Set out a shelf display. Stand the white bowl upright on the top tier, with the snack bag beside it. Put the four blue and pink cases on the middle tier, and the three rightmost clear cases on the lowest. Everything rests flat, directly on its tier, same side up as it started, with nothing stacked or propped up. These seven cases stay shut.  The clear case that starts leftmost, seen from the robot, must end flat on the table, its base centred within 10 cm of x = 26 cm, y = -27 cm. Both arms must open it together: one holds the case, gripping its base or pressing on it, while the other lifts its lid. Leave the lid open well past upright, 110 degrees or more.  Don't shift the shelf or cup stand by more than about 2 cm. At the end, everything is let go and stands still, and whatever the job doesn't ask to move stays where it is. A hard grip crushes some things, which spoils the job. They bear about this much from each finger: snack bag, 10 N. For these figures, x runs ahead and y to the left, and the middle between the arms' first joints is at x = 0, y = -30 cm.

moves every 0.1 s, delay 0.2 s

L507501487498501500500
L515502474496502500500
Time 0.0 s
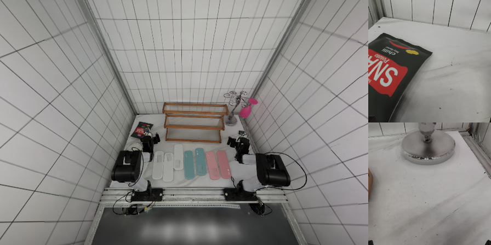C549 R610702384516541590598502482093 L435697388481534592597493523093

L521502462494502500500
L516498469495501500500
L513501469494500500500
L512508465491499501500
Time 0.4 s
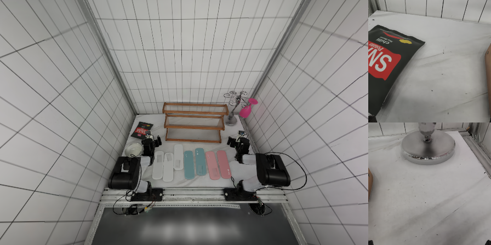C549 R610702384516541590598502482093 L442696379486536592598493518093

L517512458489500501500
L512510465491499501500
L509511465490498501500
L509515462489497501500
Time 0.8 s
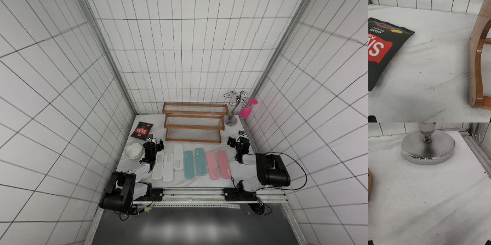C549 R610702384516541590598502482093 L449695369490540591599494514093

L513515456488498501500
L507514463490497502500
L504515462489496503500
L504518459487496504500
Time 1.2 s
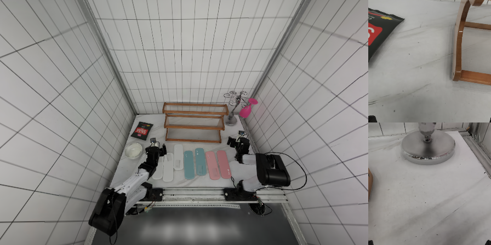C549 R610702384516541590598502482093 L456695359494544590599493510093

L509516454487497503500
L502513464490495503500
L500509465491494504500
L502503465492493504500
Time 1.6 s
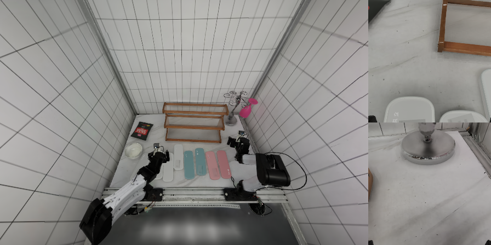C549 R610702384516541590598502482093 L463698347498552585600494505093

L507499460493495503500
L500497469495493502500
L494499469495491503495
L495500468495491504495
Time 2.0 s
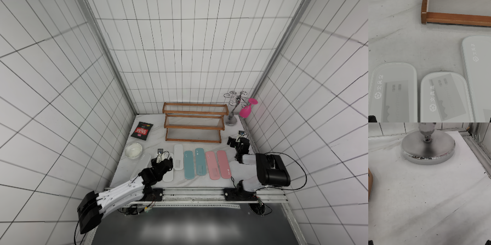C549 R610702384516541590598502482093 L471700335502560580600495501093

L502498464496493504500
L498496472498492503500
L492494478500491503500
L491493483501491502500
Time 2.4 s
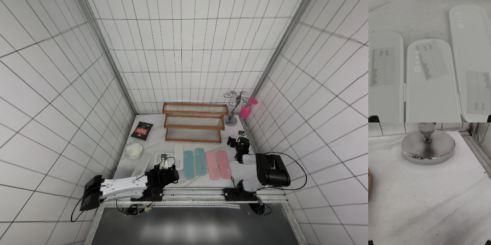C549 R610702384516541590598502482093 L476702324502567574600498500089

L494491484502493502500
L495491487502495502500
L493492491502495502500
L492493493501496503500
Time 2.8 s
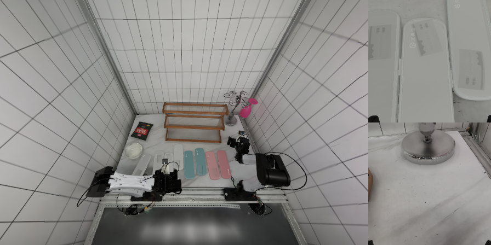C549 R610702384516541590598502482093 L478702317499569572600497504089

L493492494501497503500
L494493494501498504500
L494494493500499505500
L494495493500499505500
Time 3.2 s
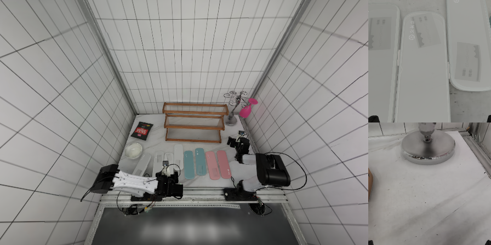C549 R610702384516541590598502482093 L479702315499570572600496506089

L493494495500499505500
L492494498501499505500
L490494500501499505500
L490494501502499506500
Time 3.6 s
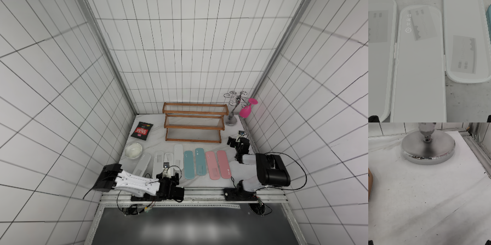C549 R610702384516541590598502482093 L480702312499571571600495506089

L491494501502499506500
L491494501502500506500
L491493502502500505500
L491493502502500505500
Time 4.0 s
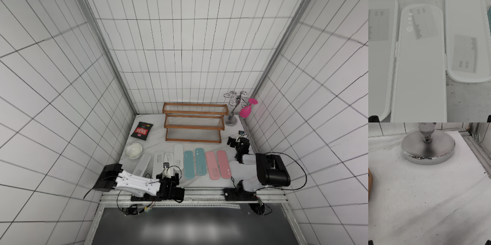C549 R610702384516541590598502482093 L480702312498571571600496507089

L491493502502500505500
L491493502502500505500
L491493502502500505500
L491493502502500505500
L492494502502500505500
L493495502501500504500
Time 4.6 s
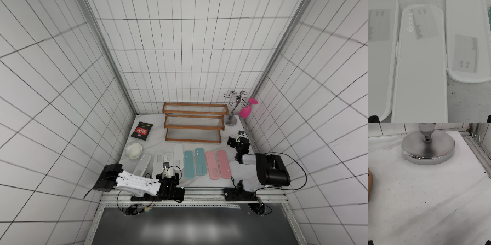C549 R610702384516541590598502482093 L479702312497571571600497507089

L495496501501500503500
L496497501
L497498501
L497498501
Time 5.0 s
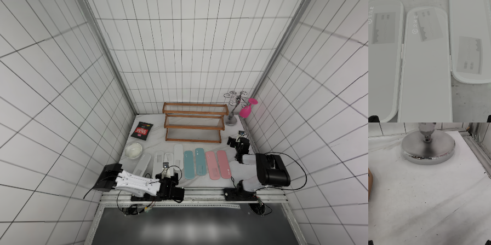C549 R610702384516541590598502482093 L478701312496570571600499507089

L497498501
L497498501
L498498501
L498498501
L498498501
L498498501
L498498501
L498499501
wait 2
